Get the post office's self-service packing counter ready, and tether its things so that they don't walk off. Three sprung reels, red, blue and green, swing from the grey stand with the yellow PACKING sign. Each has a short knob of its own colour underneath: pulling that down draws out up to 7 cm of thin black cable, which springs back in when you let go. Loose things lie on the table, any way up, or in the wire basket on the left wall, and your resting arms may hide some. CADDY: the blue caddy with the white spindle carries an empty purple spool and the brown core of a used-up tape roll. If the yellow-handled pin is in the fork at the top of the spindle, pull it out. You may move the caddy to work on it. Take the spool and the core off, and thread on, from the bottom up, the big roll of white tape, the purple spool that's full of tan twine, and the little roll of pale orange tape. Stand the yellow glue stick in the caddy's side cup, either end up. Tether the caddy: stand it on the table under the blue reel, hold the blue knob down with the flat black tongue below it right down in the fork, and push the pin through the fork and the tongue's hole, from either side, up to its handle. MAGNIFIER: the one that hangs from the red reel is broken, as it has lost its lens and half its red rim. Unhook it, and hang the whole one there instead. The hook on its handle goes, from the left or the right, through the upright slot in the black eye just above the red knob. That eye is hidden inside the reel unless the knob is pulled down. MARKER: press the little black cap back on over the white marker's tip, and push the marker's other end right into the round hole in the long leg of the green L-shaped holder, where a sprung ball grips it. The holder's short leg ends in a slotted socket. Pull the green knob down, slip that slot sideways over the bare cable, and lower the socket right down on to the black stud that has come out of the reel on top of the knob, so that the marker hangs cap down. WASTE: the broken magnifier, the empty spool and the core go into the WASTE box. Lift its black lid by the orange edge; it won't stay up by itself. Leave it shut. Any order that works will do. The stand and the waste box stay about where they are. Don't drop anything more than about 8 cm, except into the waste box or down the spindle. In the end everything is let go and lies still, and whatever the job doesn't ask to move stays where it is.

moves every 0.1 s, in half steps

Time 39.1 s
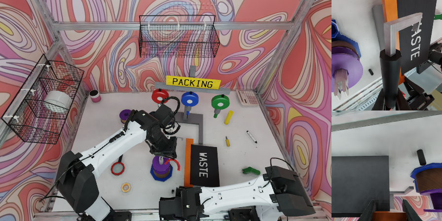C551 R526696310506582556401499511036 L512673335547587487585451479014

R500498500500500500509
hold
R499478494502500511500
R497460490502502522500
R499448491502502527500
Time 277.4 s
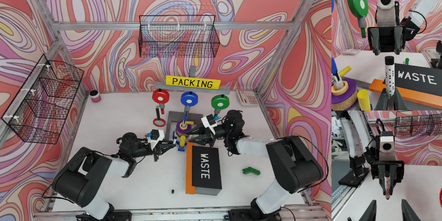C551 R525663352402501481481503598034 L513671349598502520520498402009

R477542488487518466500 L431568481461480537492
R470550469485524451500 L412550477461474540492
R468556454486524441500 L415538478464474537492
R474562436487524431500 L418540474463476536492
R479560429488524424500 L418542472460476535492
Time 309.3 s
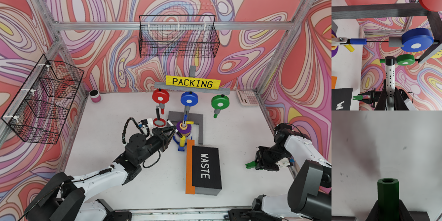C551 R606701337481598502492501400023 L513656359575502566502400501009

R496466481494500501490
R496482481494500501490
R496482486
R499482491
R500482493
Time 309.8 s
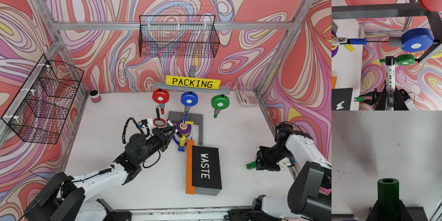C551 R605700335480598499492498400023 L513656359575502566502400501009

R500484496
R501488497
R501494497
hold
hold
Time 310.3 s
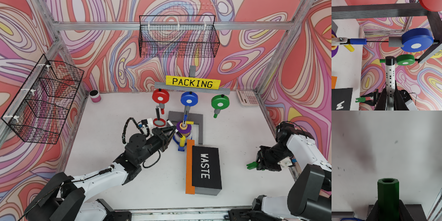C551 R605698335480598499492498400023 L513656359575502566502400501009

hold
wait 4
R485486486503478505490 L480524498500514507492
R470470469504454511490 L459548497500528512492
R456450461512438512490 L427546510514522527492
R447438457515432514490 L419528516529516537492
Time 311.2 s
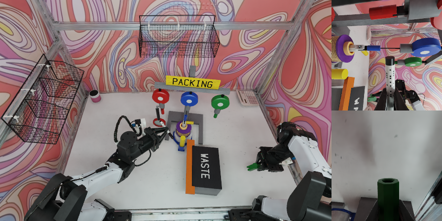C551 R602693332479598500510502401023 L503663362577508563509400502009

R441436458520430514490 L450492509547518544492
R438436458520430514490 L478476502556522548492
R435440461520430514490 L495480496559524553492
R435442464520430514490 L499484498560524555492
R433446470522430513490 L491490501561522557492
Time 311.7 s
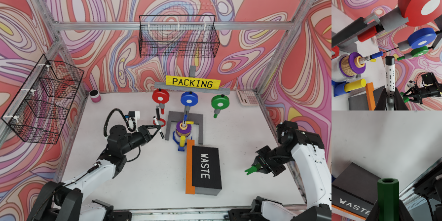C551 R592680326474596506549518415023 L496661363581511558534411470009

R433448472522432513490 L489494502560520558492
R429452479523432512490 L490494499560520558492
R430454483523434512490 L490494499560520558492
R425458498529434510490 L488494500560520558492
R422458514534434510490 L488496500560518558492
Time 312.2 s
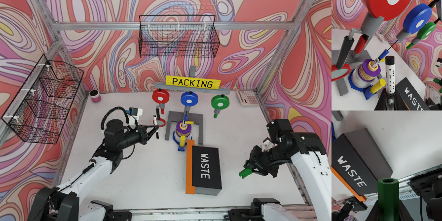C551 R580670322468594508579531448023 L494661363581519555554442440009

R414464520532432511490 L488496500560518558492
R410468525529432510490 L488496500560518558492
R403472529530430512490 L483496507559516560492
R398474532531430514490 L481496511559512560492
R392478538532428516490 L486496508559514560492
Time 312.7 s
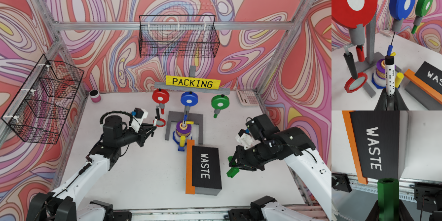C551 R564665322462592505592539494023 L492661363579528555560486421009

R387476541535426516490 L492498502559516560492
R382480549535426516490 L493496504560516562492
R377484552535426516490 L491496505560516562492
R374490558533424517490 L490496506562516561492
R372492562532424518490 L488496507561514559492
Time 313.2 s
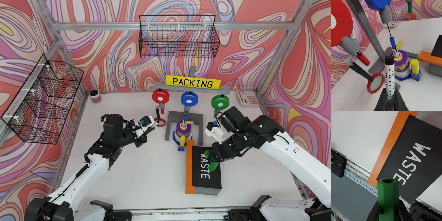C551 R544665329458591498583539540023 L490662363574534558548534419009

R370498570529426518490 L487510505556514560492
R367506574528428516490 L487524501553514562492
R372510574524434516490 L488522503553514562492
R379510571522442517490 L487518505555514562492
R402510558515454514490 L488514507557514561492
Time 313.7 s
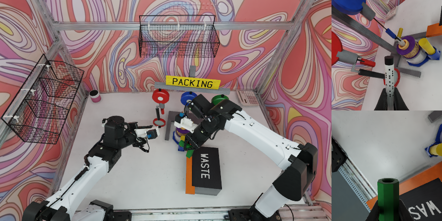C551 R522668343457590492560535572023 L489663364567537564522573435009

R420510545509464511490 L487510510559512560492
R440500528506474510490 L489512509557512557492
R455490518504482511490 L492510510556512555492
R470490504501488509490 L488510512547506549492
R478494499499490510490 L485512514542502543492
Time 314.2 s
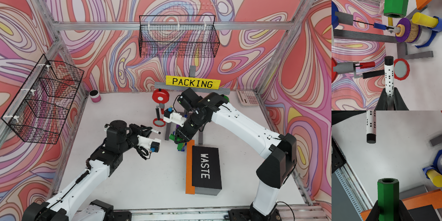C551 R515667350455589492551533579023 L487667364561538570490591459009

R481502495497492506490 L502504508533500532492
R483508494497492506490 L522496501525500522492
R484508496497494506490 L530488496516502511492
R482506497497494506490 L523488496508498502492
R483506499497494506490 L508492502504494500492
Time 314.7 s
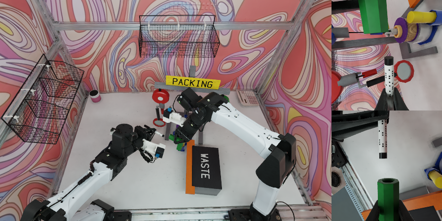C551 R514667349455589490549534580023 L492667362559536572479593470009

R487506501499496505490 L502494503
R490500503 L499496505
R495498503 L498498504
L499498503
hold
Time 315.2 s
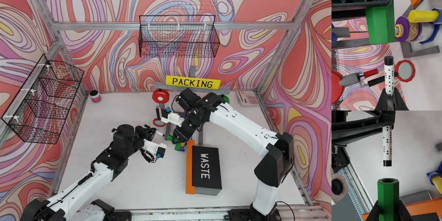C551 R512668349453587489547536581023 L492667363558536573479593471009

hold
hold
R503502498
R503500498
hold
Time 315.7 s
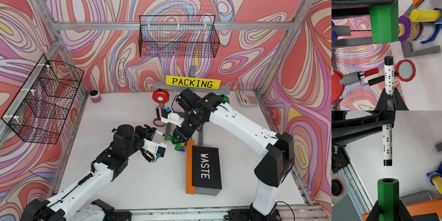C551 R512668349453587489547536581023 L492666363557535574480594471009

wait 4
L510500497499502498492
L518500492497502495492
L517500493
L508500498
L498502504
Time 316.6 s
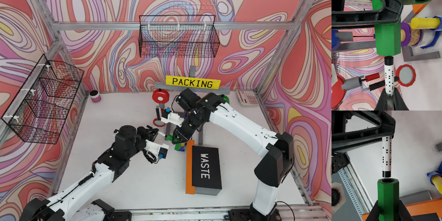C551 R512668349453587489547536581023 L495666361559535573481594470009

L498502504
L498502504
L498502504
L498502504
L499502503
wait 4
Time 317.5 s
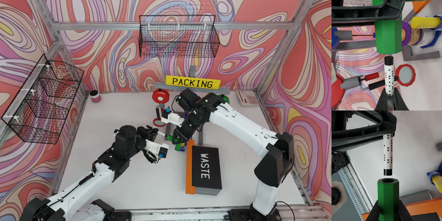C551 R512668349453587489547536580023 L494666362559535573482594470009

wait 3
L502498499500498500492
L503496498502496499492
L507496496
L509496492
L513500490
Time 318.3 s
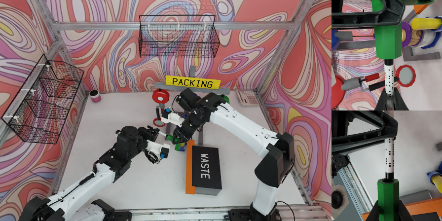C551 R512668349453587489547536581023 L496666361558535574482594470009

L514504489500500500492
L511504491
L506502494
R497498502 L504502495
R497498502 L504502495
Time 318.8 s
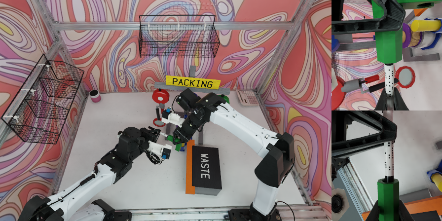C551 R513668349454588489548536580023 L497666361557535574482594470009

R497500502 L504502495
R497498502 L504502495
R497498502 L504502495
R497498502 L504500495
R497498502 L504500495
R497498502 L502500496
R495496503
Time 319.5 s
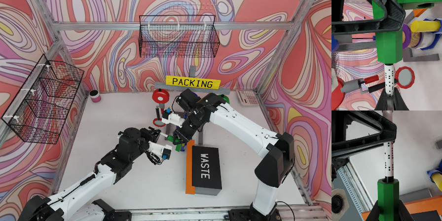C551 R513668349454588488548536580023 L497667360557535574482594470009

R495496503
R495496503
R495496503
R495496503
R495496503
R497496502
R497498502
hold
R502500496
R504500495 L497502502
R502500496 L497502502
R502500496 L497502502
R502500496 L497504502
R502500496 L498502501
R502500496
R502500496
R502500499 L500502500
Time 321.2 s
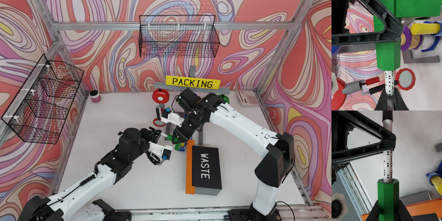C551 R512668349453587489547535581023 L498666360559534574483594470009

L502502499
R499500503 L503502498
R499502505501500502490 L502504499
R488498519509502507490 L515504486499506498492
R476492530514502512490 L530506476496514498492
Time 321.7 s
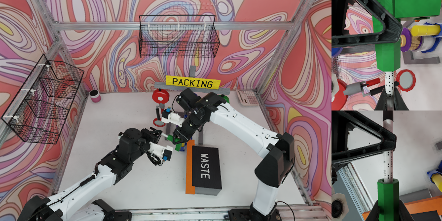C551 R513667349453588489548536580023 L498666359559534573482594471009

R472490535516500516490 L535506472495518496492
R466486541520500518490 L539506468495520496492
R464484545521500520490 L547506461494524494492
R464486545522502517490 L552508455492526495492
R461482551526502520490 L552510455492526495492
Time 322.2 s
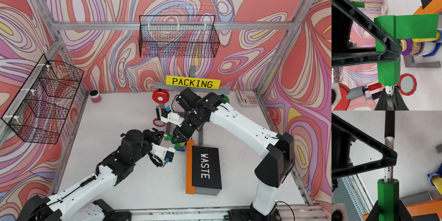C551 R512667349452587489547536581023 L501665358561533572483594472009

R454476560529502525490 L555510451492528495492
R450474564531502526490 L558508449491530493492
R446470567532502527490 L560508448491534493492
R448470565532502527490 L560508448491534493492
R447470564531500528490 L560508448491536493492
